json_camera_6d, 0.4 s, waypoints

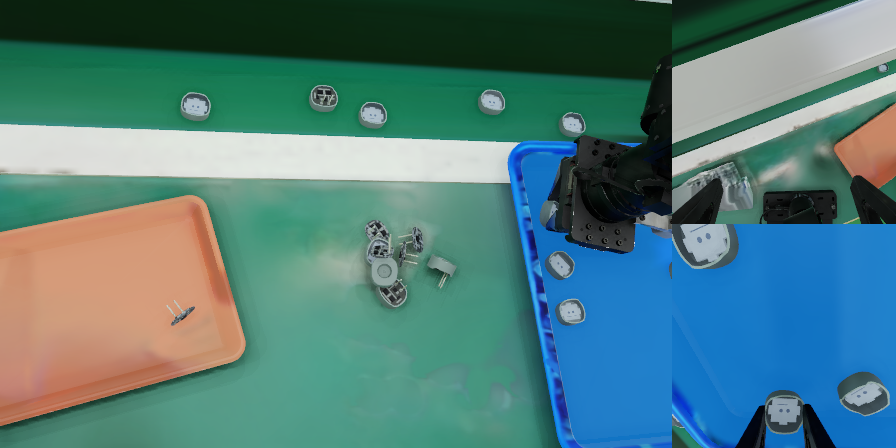R 230 -12 816, -25 18 95, -16 96 -23, 28. L -387 -145 389, -11 -11 99, 94 33 14, 94. Camera 705, 26 -34 -90
{"right": {"position": [0.230, -0.012, 0.816], "rotation": [0.955, 0.208, 0.210, -0.160, 0.961, -0.226], "gripper": 0.028}, "left": {"position": [-0.387, -0.145, 0.389], "rotation": [0.338, -0.939, -0.071, 0.935, 0.326, 0.139], "gripper": 0.094}}

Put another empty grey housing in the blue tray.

{"right": {"position": [0.230, -0.011, 0.818], "rotation": [0.955, 0.210, 0.211, -0.161, 0.960, -0.228], "gripper": 0.023}, "left": {"position": [-0.387, -0.145, 0.389], "rotation": [0.338, -0.938, -0.071, 0.935, 0.326, 0.139], "gripper": 0.095}}
